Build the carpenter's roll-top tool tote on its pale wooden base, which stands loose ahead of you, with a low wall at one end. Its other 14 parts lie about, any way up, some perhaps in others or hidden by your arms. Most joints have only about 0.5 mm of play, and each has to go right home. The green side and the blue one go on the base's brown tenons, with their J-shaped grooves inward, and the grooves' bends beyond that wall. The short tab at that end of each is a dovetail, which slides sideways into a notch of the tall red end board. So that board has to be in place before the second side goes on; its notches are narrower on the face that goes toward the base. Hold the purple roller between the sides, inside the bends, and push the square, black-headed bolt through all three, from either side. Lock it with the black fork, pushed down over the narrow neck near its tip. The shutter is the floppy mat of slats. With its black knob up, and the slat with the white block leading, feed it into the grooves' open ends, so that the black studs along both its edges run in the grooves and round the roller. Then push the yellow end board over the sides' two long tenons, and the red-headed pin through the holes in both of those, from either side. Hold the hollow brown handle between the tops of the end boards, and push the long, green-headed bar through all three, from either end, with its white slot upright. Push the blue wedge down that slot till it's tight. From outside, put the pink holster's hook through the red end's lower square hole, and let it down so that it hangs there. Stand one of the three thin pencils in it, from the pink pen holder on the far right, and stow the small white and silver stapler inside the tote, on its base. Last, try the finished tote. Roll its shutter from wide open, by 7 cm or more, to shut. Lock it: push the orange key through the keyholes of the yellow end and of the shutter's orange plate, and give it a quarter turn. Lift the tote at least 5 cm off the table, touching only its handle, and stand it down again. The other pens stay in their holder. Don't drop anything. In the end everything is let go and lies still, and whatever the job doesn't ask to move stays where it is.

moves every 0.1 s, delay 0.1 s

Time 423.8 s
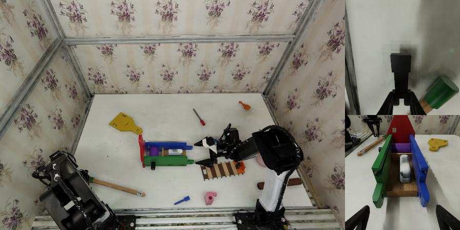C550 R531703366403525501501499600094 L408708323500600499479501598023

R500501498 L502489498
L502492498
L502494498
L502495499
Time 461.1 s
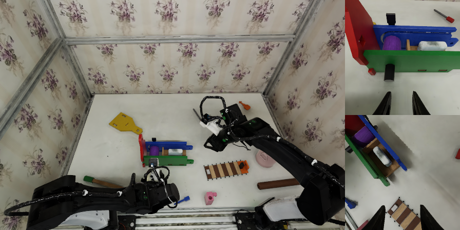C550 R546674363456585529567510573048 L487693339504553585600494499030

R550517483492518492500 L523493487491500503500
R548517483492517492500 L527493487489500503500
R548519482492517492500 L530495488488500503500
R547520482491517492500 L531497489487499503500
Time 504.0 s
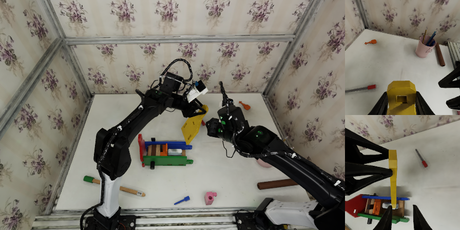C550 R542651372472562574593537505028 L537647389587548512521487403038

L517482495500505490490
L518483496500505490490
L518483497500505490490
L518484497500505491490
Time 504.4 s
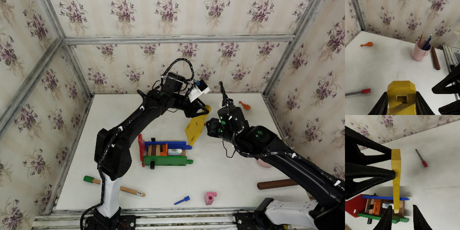C550 R542651372472562574593537505028 L540645387589544510519483403038

L515486499501505492490
L513489500502504493490
L511494502502504494490
L510496502501504495490
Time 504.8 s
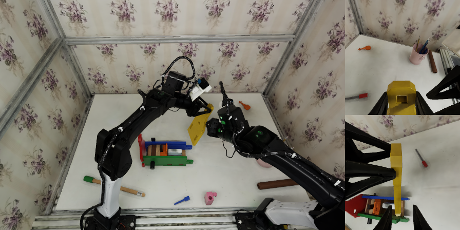C550 R542651372472562574593537505028 L541642386590542509518482403038

L510497501501504495490
L510497501501504495490
L509498502501503496490
L507499502501502497490
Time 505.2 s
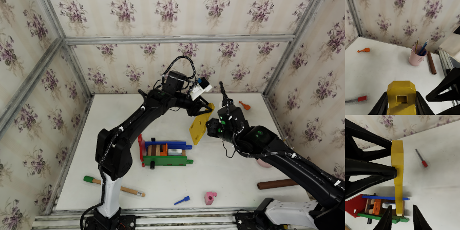C550 R542651372472562573593537505028 L543641386592539507516482403038

L504499501
L501498500
hold
hold
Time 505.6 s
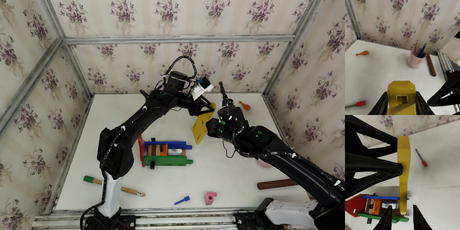C550 R542651372472562573593536505028 L544641387592537507514482403038

hold
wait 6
R499504506501499501500
R497508511
R494512514
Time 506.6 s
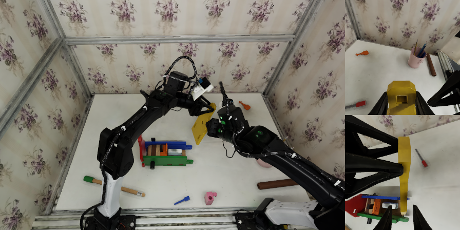C550 R542651372472562573593537505028 L544642387592538506514482403038

R493513515
R493510512
R494506511503498501500
R494504510503498501500
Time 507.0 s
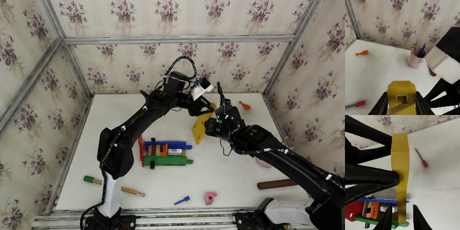C550 R541655375472562573593537504028 L544642387592538506514482403038

R495506510502498500500
R495506510
R495506509
R495506509
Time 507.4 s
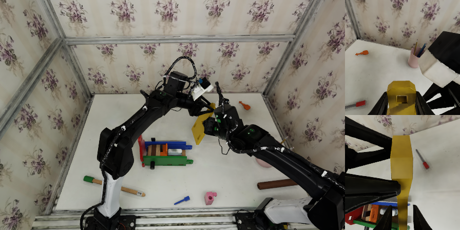C550 R540656377472562573593537504028 L544642387592538506514482403038

R495504508
R497503507
R497502505
R498501503
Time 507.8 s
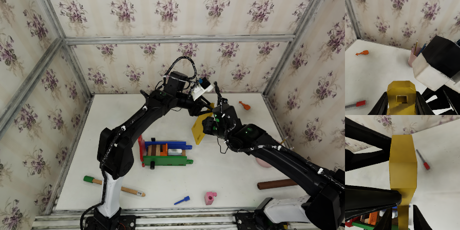C550 R539657379472562573593537504028 L544642387592538507514482403038

R497502503
R498502503
R498502502
R499503501
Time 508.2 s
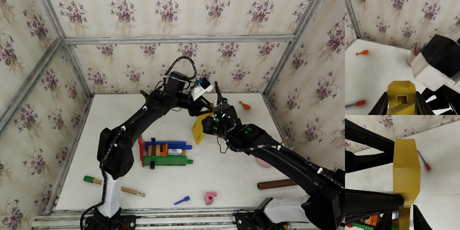C550 R539657379471561574593537505028 L544642387592538507514482403038

hold
R500501500500500500471
R500500500500500500472
R500500500500500500489
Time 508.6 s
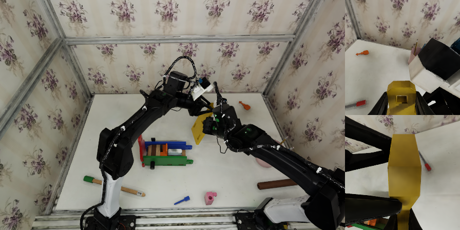C550 R539657380471561574593537506012 L544641386592538507515482403038

R500500500500500500489
R500500500500500500489
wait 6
L500500500500500500521
L500500500500500500521
L500500500500500500515
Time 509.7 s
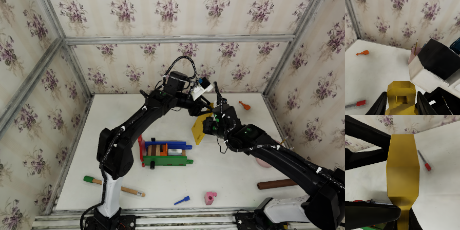C550 R539658380471561573593537506012 L544641386592538507515482403050

R500497500
R500496500
R500496500
R500496500 L494499502
R500496500 L487497503
R500496500 L483496502
R500496500 L480494500
R500496500 L479494500
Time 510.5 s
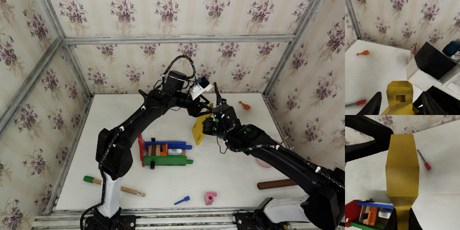C550 R539658380471562573593537506012 L542640386592538507515482403058

R500496500 L481496499
R500496500 L485500498
R500496500 L489503498
R500496500 L490504499
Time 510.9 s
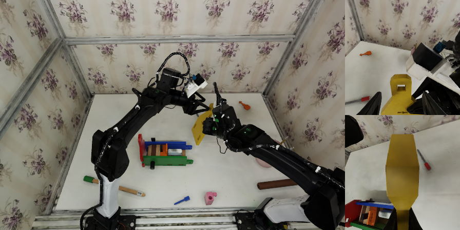C550 R539658380471562573593537506012 L538637386593537508515483403058

R500496500 L489503500
R500497500 L487502500
R500496500 L486500500
R500496500 L489501499
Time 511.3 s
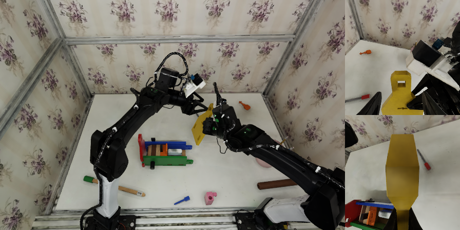C550 R539658379471562573593537506012 L535637386592537508515483403058

R500497500 L492502499
R499497501 L494504499
R499498501 L495505500
L495505500
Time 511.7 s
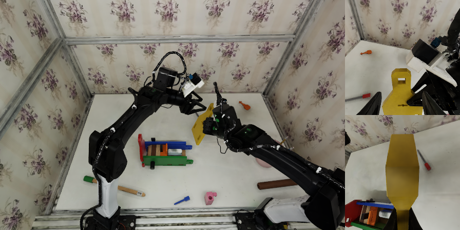C550 R539658379471561573593537506012 L535636386593537507515483403058

L495504500
L496504501
L497502500
hold
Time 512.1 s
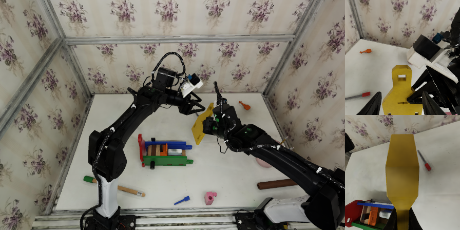C550 R539657380471561574593537506012 L533637386592538507514482403058

hold
hold
hold
hold
R505505498501501499490 L495499496501496500476
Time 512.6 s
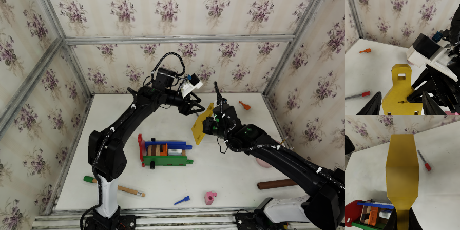C550 R539657380471561574593537506012 L533637386592538506514482403058

R510510495501501497490 L490499491501493500476
R520520489502502494490 L486493486503487500488
R530528484503503490490 L486484487506482499500
R530527486503503490490 L490481492507483499500
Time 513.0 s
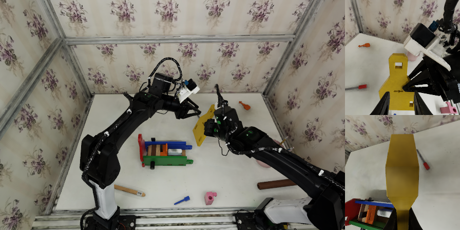C550 R542661376472562574594534507012 L528639379591540512522480404034

R525527484506504487490 L489480493508479498500
R519527482509504485490 L487484492507476499500
R506530478511505482490 L481492489505472500500
R492529476512505482490 L478488491506470499500
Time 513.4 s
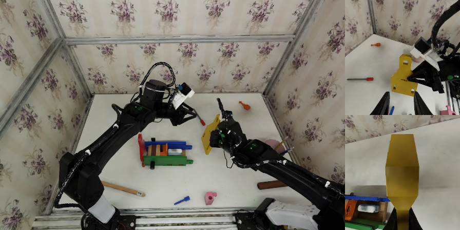C550 R548670369481561577598521507012 L522635371586540530538486409034

R481523483512506484490 L475488495507469498500
R479522490512508487490 L473491498506469498500
R488519497510510491490 L479495504504474498500
R491517499509510494490 L476498504504473498500
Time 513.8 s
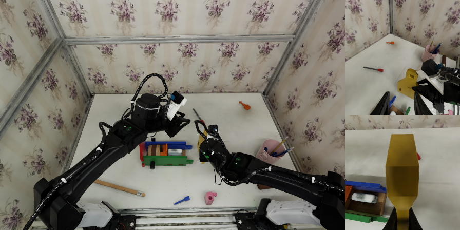C550 R536677362487556582599505512012 L514633364577538552559491419034

R491515500509510495490 L471502502505472499500
R493519501507508496490 L464507496505470499500
R494521501506507497490 L459505495506468498500
R501512503505507500490 L469499502506474497500
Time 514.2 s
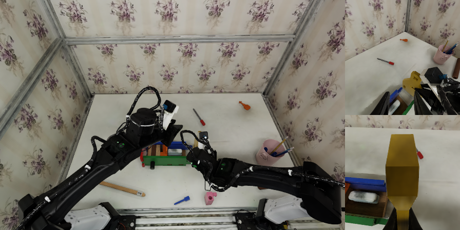C550 R532682362492553585600501509012 L507637360565538566573495431034

R503512503504506500490 L469503505505474497500
R504515501503505499490 L466508506505474498500
R504516500502504498490 L470511503504477498500
R505515499502504498490 L466510502505477497500
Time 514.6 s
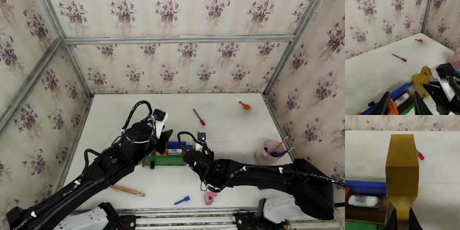C550 R530683363494550586600502507012 L497640357550536579585498447034

R506513498501503499490 L464510502506476497500
R506511497501503499490 L465512502505477497500
R506511497 L464514503505477497500
R506511497 L464515504506476497500
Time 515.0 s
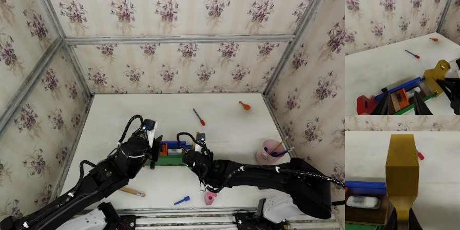C550 R530684363494549587600501506012 L487647355535534587593500462034

R506511497 L463519504506476497500
R506510498 L464521505506477497500
R506507499 L465518508506478497500
R505503500 L469514509506481496500
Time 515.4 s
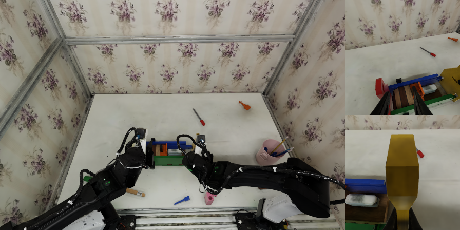C550 R531687362495549587600502505012 L476657354517532593598503481034

R504500501 L479504508506485496500
R503500500 L483502509506487496500
R502501500 L486502509505488496500
L486505509505488497500
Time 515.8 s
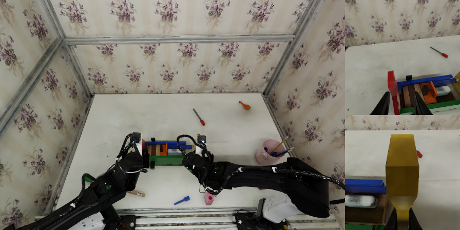C550 R531686363496549587600501504012 L471661355510530595599503489034

L487504508504489497500
L491502509504491497500
L492500509504492496500
L494501510504493497500
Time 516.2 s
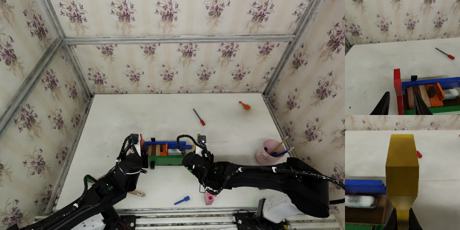C550 R531686363496549587600501503012 L469664356505528596600502494034

L495503510503494497500
L496504510503494498500
L497501508503495498500
L499498506503496498500
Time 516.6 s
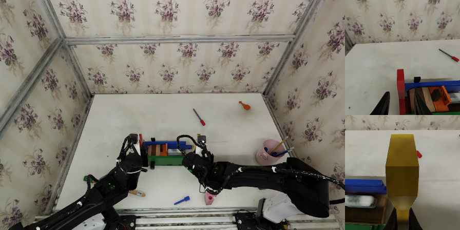C550 R531687362497549587600501503012 L467666358502527596600501497034

L498496505503497498500
L498497504502497498500
L498497504502497499500
L498497503502497499500
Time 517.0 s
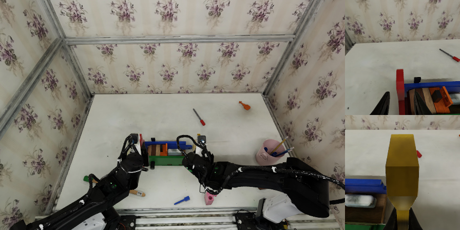C550 R532687362497549587600501503012 L468666359502527596600501497034

L498498503501497499500
L497498502501497499500
L497499501
L498499501
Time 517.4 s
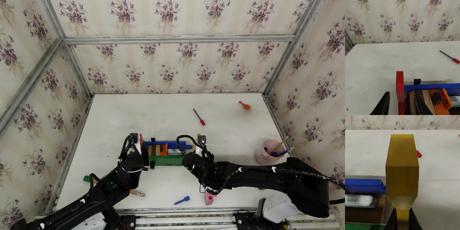C550 R532687362497549587600501503012 L468666359501526597600501499034

L498499500
hold
hold
hold
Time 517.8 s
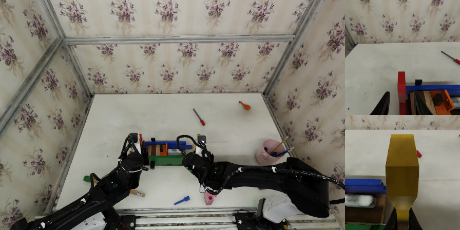C550 R532687362497549587600501503012 L467666360500526597600500500034

hold
L500501505
L500502510
L502502513
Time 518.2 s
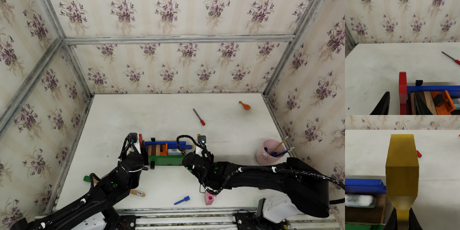C550 R532687362497549587600501503012 L466666361498525597600499503034

L506502514
L508501513501504500500
L508499513501504500500
L507496512502504499500
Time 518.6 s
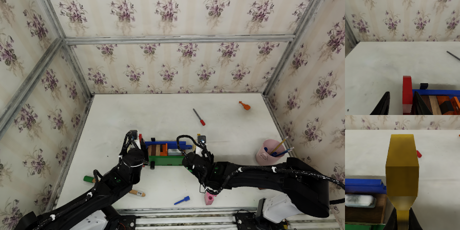C550 R532687362497549587600501503012 L465669365496527596600500504034

L507497512502504500500
L508496509502505500500
L508494506502505500500
L508494503502504500500
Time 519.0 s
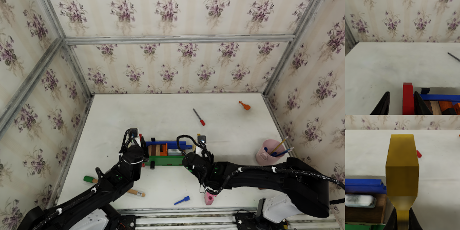C550 R532687362497549587600501503012 L465669368497527596600499504034

L507495502501504501500
L506496502501504501500
L506496501500504501500
L505496501
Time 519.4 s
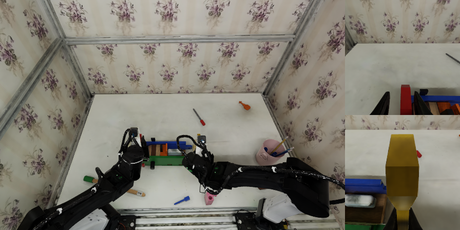C550 R532687362497549587600501503012 L466669368499526597600500502034

L504497501500502500466
L502497501501501500466
L501498501500500500487
L500498501500500500489
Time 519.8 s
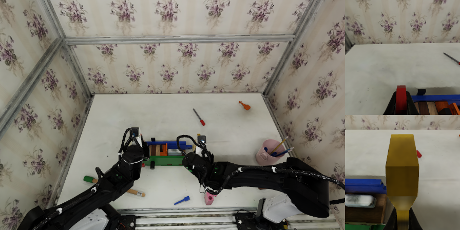C550 R532687362497549587600501503012 L467668368500526597600500500012

L500498501501499500489
L500498500501499499489
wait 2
L499501499500499500490
L499504499499499501490
L498506499498499501490
L498508498497499502490
L497510498497499502490
L498513497496500503490
L497512497496499503490
L498512497496500503490
L498512497496500503490
L497512497496500503490
L498512497496500503490
L498512497496500503490
L498512497496500503490
L498512497496500503490
L498512497496500503490
L498512497496500503490
L498512497496500503490
L498511497496500502490
L497511497496500502490
L497511497496500502490
L498511497497500502490
L499510497497500502490
L499510498497500502490
L498510498497500502490
L498509498497500502490
L499508498497500502490
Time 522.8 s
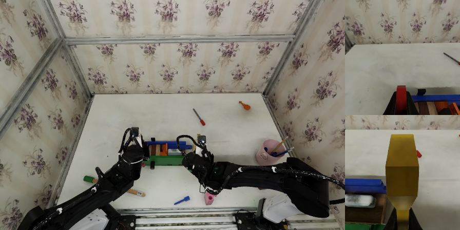C550 R532687362497549587600501503012 L467668368500526597600500500012

L499508498497500502490
L499507498497500502490
L499506498498500502490
L499507498498500502490
L499506499
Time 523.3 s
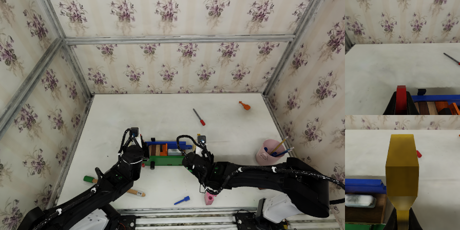C550 R532687362497549587600500503012 L467668368500526597600500500012

L499506499
L499506499
L499505499
L498506499
L498505499
L498506499
L499505499
R497501500499499500490 L499506499
R494501500 L499506499
R493501500 L499506499
R492500500 L499505499
R490500500 L499506499
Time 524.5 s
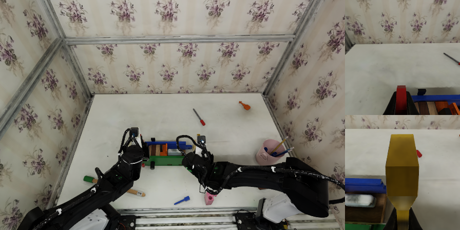C550 R531687362497549587600500504012 L467668368500526597600500500012

R490500500 L498506499
R489500499 L498505499
R490500499499501501490 L499505499
R489500499 L499506499
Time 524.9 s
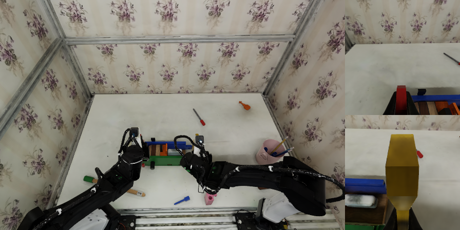C550 R530687363497549587600498504012 L467668368500526597600500500012

R489499499499503502490 L499506499
R489499499499503504490 L499506499
R487499499499504505490 L499505499
R489499498499503505490 L498506499
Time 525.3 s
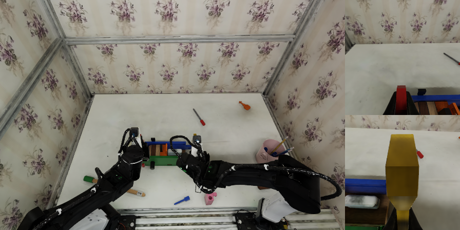C550 R528687363500549587600496502012 L467668368500526597600500500012

R489499499499502506490 L498506499
R489499498499500507490 L499505499
R489499498499500507490 L499506499
R489499498498500507490 L499506499
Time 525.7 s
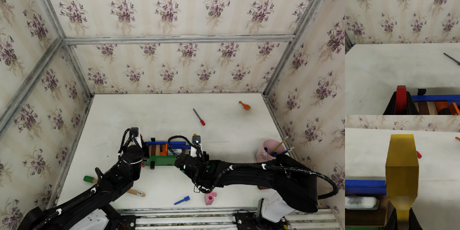C550 R528687363502548587600495500012 L467668368500526597600500500012

R489499498498500507490 L499505499
R489499498499499506490 L499505499
R489498499499498506490 L498505499
R489498499499498506490 L498506499
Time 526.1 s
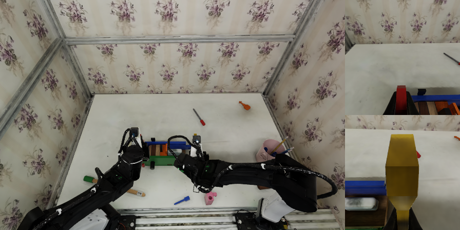C550 R529687363504548587600496498012 L467668368500526597600500500012

R489498499499498505490 L499505499
R490498499499498505490 L499506499
R490498499499498505490 L499506499
R490498499499498505490 L499506499
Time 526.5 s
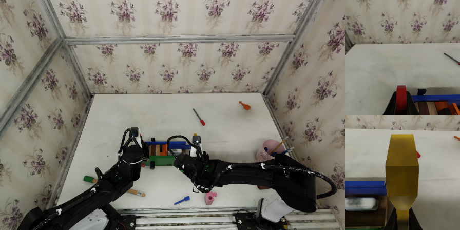C550 R528687363504549587600496498012 L467668368500526597600500500012

R490498499499498505490 L499505499
R490498499500498505490 L499506499
R490498499500498505490 L499506499
R491498499500498505490 L499505499
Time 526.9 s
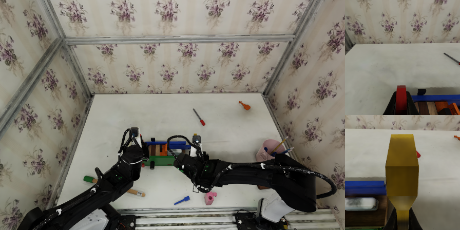C550 R528687363504549587600496498012 L467668368500526597600500501012

R491498499500498505490 L499506499
R491498500500498505490 L499506499
R492498500500498505490 L500505499
R492498500500498505490 L500505499
R492498500500498505490 L500505499
R492498500500498504490 L500505500
R492498500500498504490 L500506500
R492498500500498504490 L500505500
R493498500500498504490 L500505499
R493498500500498504490 L500505499
R493498500500498504490 L500506499
R493498500500498504490 L500505500
R493498500500498504490 L500505500
R493498500500498504490 L500505500
R493498500500499504490 L501505499
R493498500500499504490 L501505499
R494498500500497505490 L501505499
R496499501499496505490 L500505500
R498499501499495505490 L500505500
R500500501499495504490 L501505500
R503500500499495504490 L501505500
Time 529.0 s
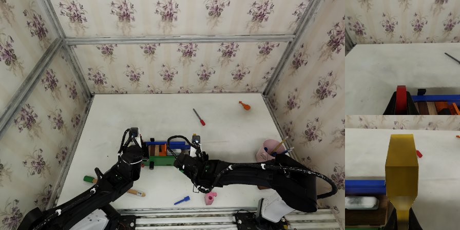C550 R528687363501549587600497500012 L466668367499526597600500501012

R505500500500495503490 L501505500
R504500499500495502490 L501505500
R503500497500496501490 L502505499
R503500497 L502505499
